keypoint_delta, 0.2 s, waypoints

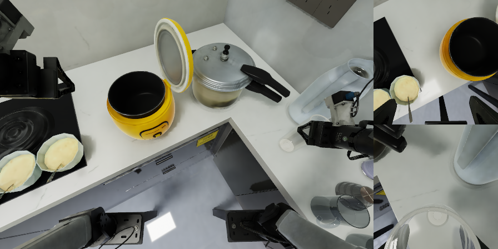R 393 425 201, -1 83 56, 100 4 -5, 65. L -281 241 209, -2 88 47, 100 1 3, 92. Camera 562, 1 89 46, 100 -1 0

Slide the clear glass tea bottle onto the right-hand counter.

R530480497536495517513488500 L500500500
